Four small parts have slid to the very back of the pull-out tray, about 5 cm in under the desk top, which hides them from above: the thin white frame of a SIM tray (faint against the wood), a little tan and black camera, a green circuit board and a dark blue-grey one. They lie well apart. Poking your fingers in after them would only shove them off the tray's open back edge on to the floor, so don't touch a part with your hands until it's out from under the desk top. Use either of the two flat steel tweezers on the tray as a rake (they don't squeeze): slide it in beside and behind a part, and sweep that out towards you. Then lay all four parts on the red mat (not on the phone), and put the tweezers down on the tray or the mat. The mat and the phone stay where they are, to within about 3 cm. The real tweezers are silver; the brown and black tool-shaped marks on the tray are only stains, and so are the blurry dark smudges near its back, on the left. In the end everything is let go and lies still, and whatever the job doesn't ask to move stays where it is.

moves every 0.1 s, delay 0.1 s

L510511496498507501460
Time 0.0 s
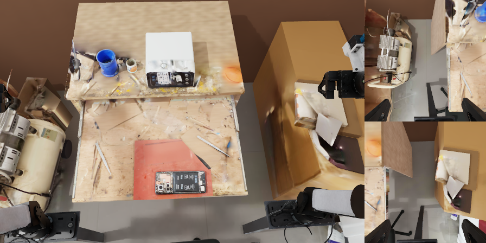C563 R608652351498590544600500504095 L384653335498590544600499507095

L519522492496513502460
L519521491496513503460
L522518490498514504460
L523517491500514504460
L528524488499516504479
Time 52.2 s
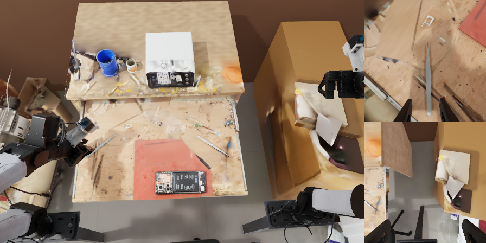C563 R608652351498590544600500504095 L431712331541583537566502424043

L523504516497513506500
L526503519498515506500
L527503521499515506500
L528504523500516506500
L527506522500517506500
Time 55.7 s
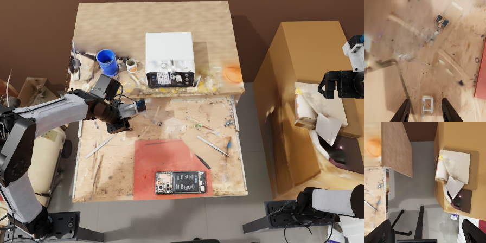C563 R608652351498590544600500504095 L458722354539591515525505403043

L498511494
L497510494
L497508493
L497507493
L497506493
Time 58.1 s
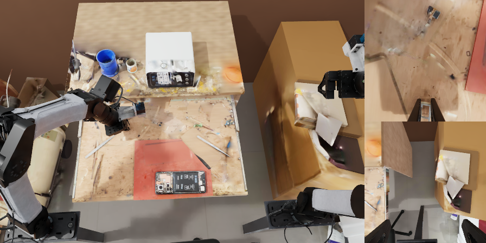C563 R608652351498590544600500504095 L457721350537592510525500403014

L505476509505500497490
L506476511505500497490
L506476512506500496490
L506478511506500497490
L504485507504500498490
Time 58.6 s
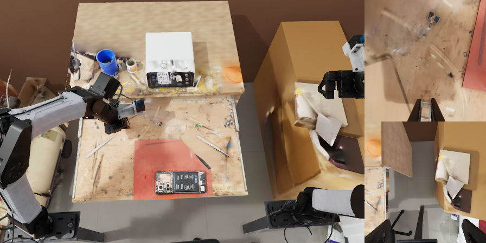C563 R608652351498590544600500504095 L458717352538592513525503403014

L502494503
hold
L499503498
L499503499
L500503499
L500503499
L500503499
L500503499
L500503499
L500503499
L499502499
L508499488
L516495477
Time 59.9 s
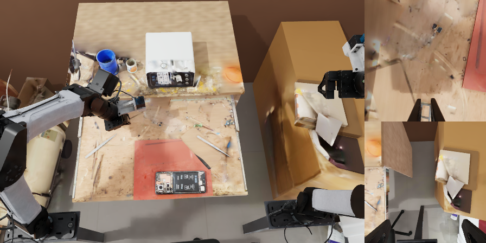C563 R608652351498590544600500504095 L458715353539591514525505403014

L524496467
L526494465
L523494472501496498490
L520499476501495498490
L518502480502495498490
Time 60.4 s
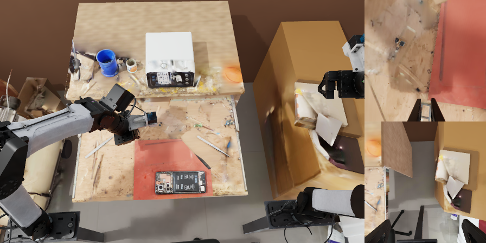C563 R608652351498590544600500504095 L469716338538592511521503402014

L516503482502495498490
L513500488502496498490
L511500494502495497490
L508501498503496497490
L506504498502496497490
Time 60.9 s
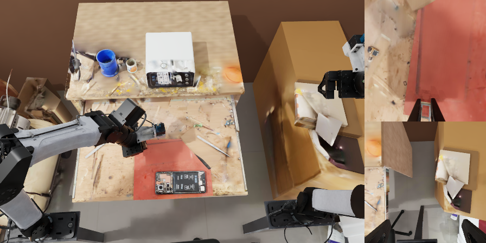C563 R608652351498590544600500504095 L474719331537592511522503403014

L505504498502497498490
L505501500502497498490
L503503501502498498490
L502506502501498498490
L500509502
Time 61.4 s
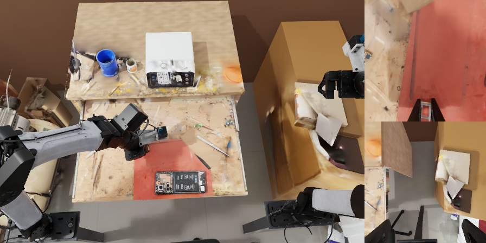C563 R608652351498590544600500504095 L475720330538592513523504403014

L500508502
L500507502500498499526
L499506502500498500526
L499506501500498500521
L499506501
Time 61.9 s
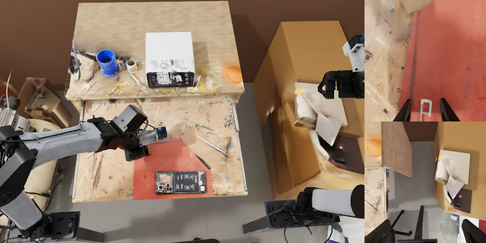C563 R608652351498590544600500504095 L476721330539591514524505403039

L499506501
L499505501
L499504500
L499503500
hold
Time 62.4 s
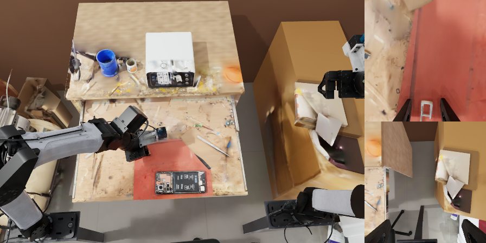C563 R608652351498590544600500504095 L475722330539591514525504403039

hold
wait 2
L500493500
L500486500
L501475505
L504463511
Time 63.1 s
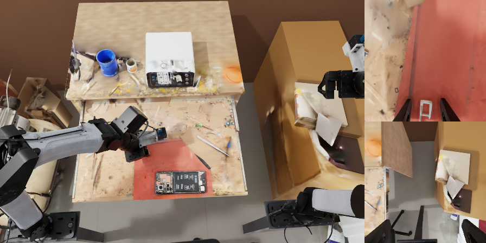C563 R608652351498590544600500504095 L475722329537592513525503403039

L508463518501493498509
L508470519501486498509
L504482520500479499505
L504489523499476500500
L506493526500474499500
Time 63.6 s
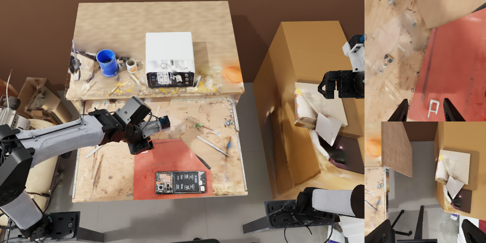C563 R608652351498590544600500504095 L478714336536591520539504408047

L507496527499473499500
L507497527499473499500
L509496528500473499500
L510496527501473499500
L508498526501472499500
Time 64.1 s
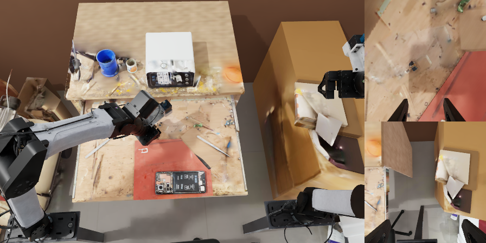C563 R608652351498590544600500504095 L481716346529591529566503425047

L507500523500472499500
L505501521500473499500
L502499515500480500500
L501499512501480500500
L501499511501481500500
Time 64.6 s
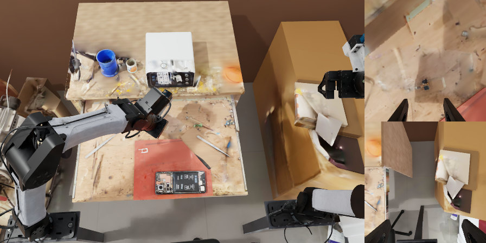C563 R608652351498590544600500504095 L483718352520591535585502447048

L502499510501483500500
L501500509501482500500
L500501508500480500500
L500499507501482501500
L500500506501488501500
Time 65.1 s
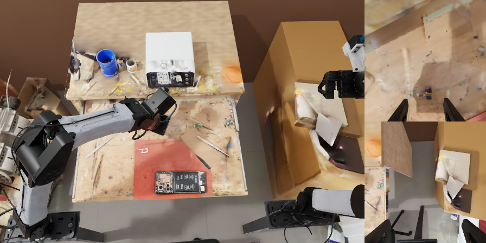C563 R608652351498590544600500504095 L485720355513591538594501466048

L498501504501493501500
L498500504501496501500
L499498504501497501500
L499498504
L499497504
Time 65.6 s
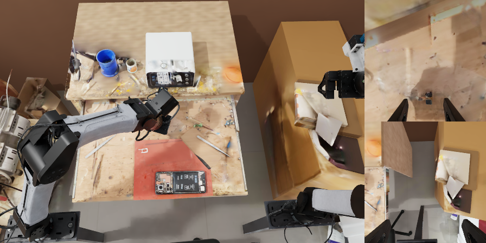C563 R608652351498590544600500504095 L484722355511592538596500472048

L499496504
L499496504
L500496503
L499497502
L499499501
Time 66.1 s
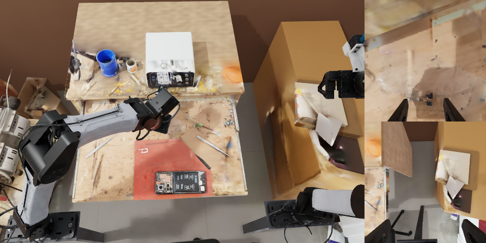C563 R608652351498590544600500504095 L484721356510591540596501473048

hold
hold
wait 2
L501502500500499500500
L501505500500497499500
L500507500500497500500
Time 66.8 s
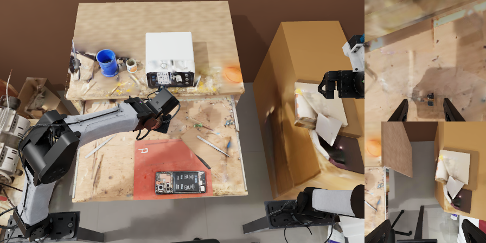C563 R608652351498590544600500504095 L484721356509591540596502474048

L500507499
L501507499
L502507499
L502507499
L502508499
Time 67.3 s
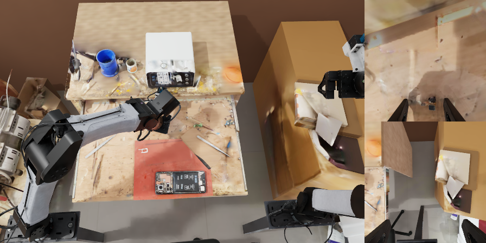C563 R608652351498590544600500504095 L484723356508591540597502476048

L501507498
L500506498
L500505497
L499505497
L499505497
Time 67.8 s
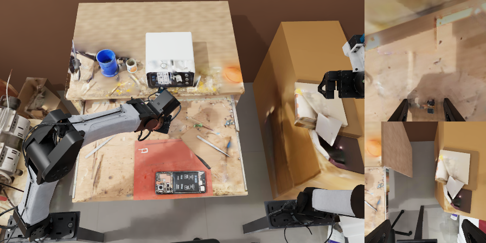C563 R608652351498590544600500504095 L484723357508591540597502476048

L499505497500500500489
L499505497500500500489
L498505496499500500494
L498505495
L497505495
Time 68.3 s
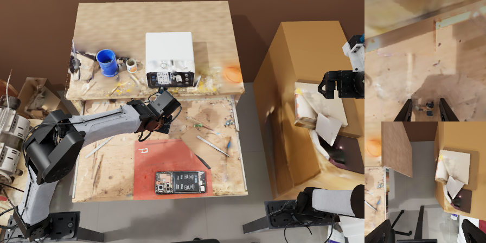C563 R608652351498590544600500504095 L485723357509590543597502476037

L497505495
L497505495497501501462
L497505495497500501462
L498505495497501500484
L499505494497501500500
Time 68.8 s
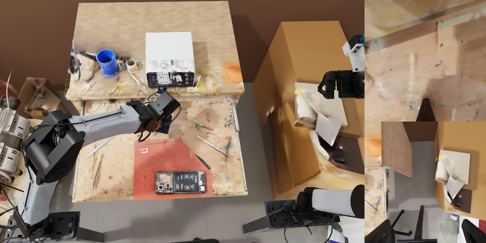C563 R608652351498590544600500504095 L484723358508590544597503477000

L499505494497501500500
L499505494497501500500
L499497494496501500500
L499489494496501500500
L499479495496501500500
L500468496497501500500
L501469498
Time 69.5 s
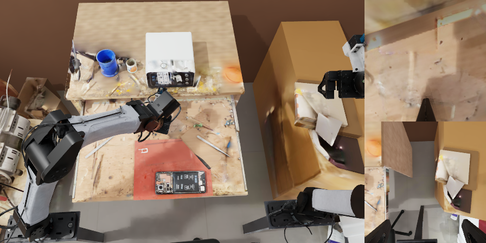C563 R608652351498590544600500504095 L484723355507592539597503476000

L503470502
L505470507504500496500
L507469509505500495500
L509469511506500495500
L509471510506500495500
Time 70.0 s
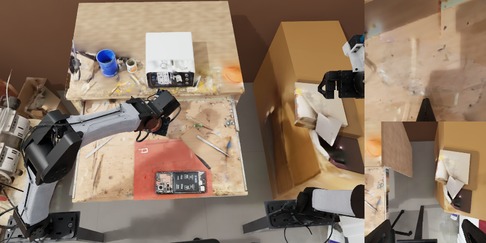C563 R608652351498590544600500504095 L483721354506593536597504475000

L506479508505500496500
L501491504503499499500
L499500502
L498504502
L498504502
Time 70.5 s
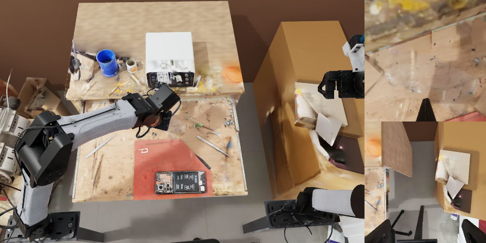C563 R608652351498590544600500504095 L485715356510591540597501475000

L499504502
L499504501
L500504501
L500504500
L500504500
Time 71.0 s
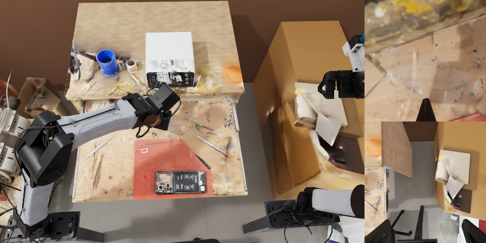C563 R608652351498590544600500504095 L484715356509591541597502476000

L500504500
L500504500
L497504493499498500540
L495503485499496500540
L492507480499496500534
L491508476499496500510
L492501480501496499505
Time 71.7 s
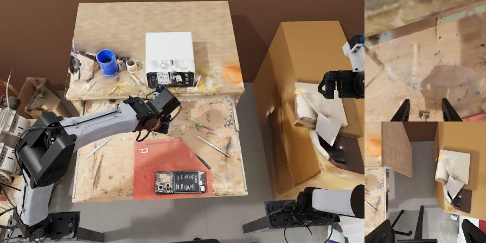C563 R608652351498590544600500504095 L482720351505592538598503479047

L495493487502496497500
L497489492503497496500
L497491493503498497500
L497494493502499498500
L497496492
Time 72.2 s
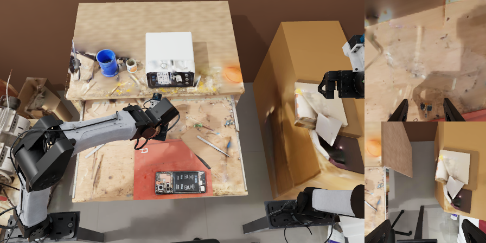C563 R608652351498590544600500504095 L481721348504592539598503483048

L497497491
L497496492
L498493494
L499490497502501498500
L498490497
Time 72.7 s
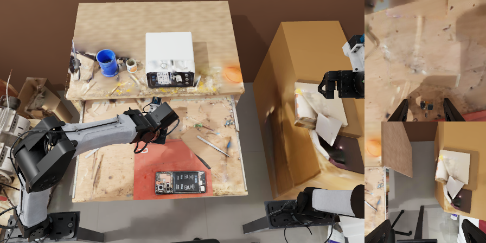C563 R608652351498590544600500504095 L481723347504592539599503483048

L498490497
L499491497
L500495498
L499500498
L498502499
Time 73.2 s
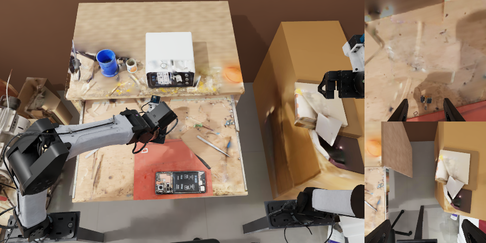C563 R608652351498590544600500504095 L480720346506591541598501483048

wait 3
L499504500500498500500
L499507500500495500500
L499509500500495500500
L500510500500496500500
L500513500
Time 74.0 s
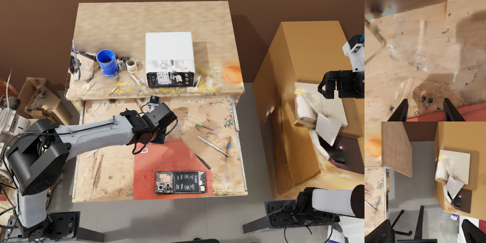C563 R608652351498590544600500504095 L480720346506591542599501485048

L500515499
L499516499
L499518498
L499517498
L499516498
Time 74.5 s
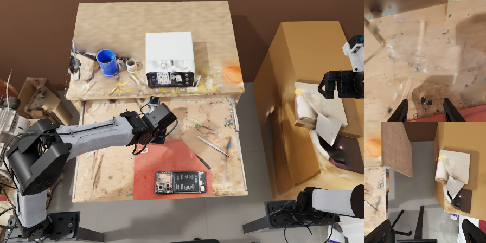C563 R608652351498590544600500504095 L480721346506590543599500486048

L499515499498499502500
L499515498498499502500
L498513498498499502500
L499507499498499501490
L499505499498500500490
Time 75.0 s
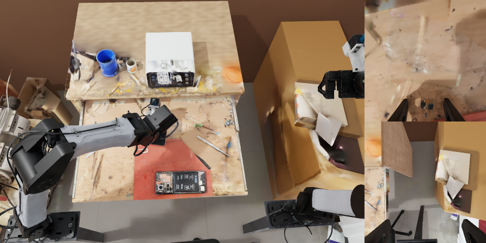C563 R608652351498590544600500504095 L480723346505590543599501487044

L500505498498500500494
L500505498
L501505498
L501505498
L501505498498501500461
L501504498498501500461
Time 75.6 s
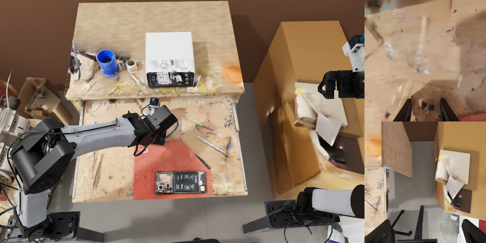C563 R608652351498590544600500504095 L480723347504590544599502487017

L501505497498501500483
L501504496498501500485
L501505497498501500485
L501505497497501500485
L501496497
L501488497
L501478497
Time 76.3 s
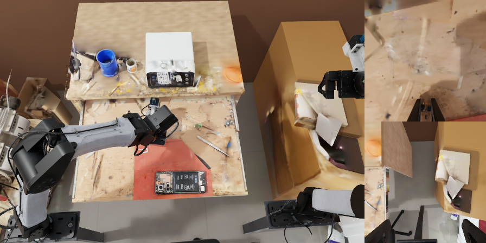C563 R608652351498590544600500504095 L480723346504590543599502487015

L500468497
L501469500
L501472502
L501475502503500498490
L502476503504500497490
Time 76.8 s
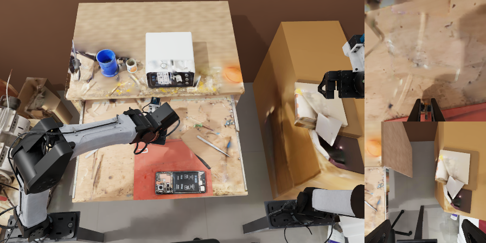C563 R608652351498590544600500504095 L480722344502593538599504486015

L503475504504500497490
L503475505504500497490
L503476505504500496490
L503479505504500496490
L502487504503500498490
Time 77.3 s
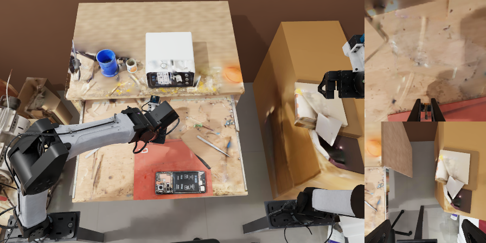C563 R608652351498590544600500504095 L480716345505592540599501486015

L501496502
L500503501
L498504501
L498504501
L498504501
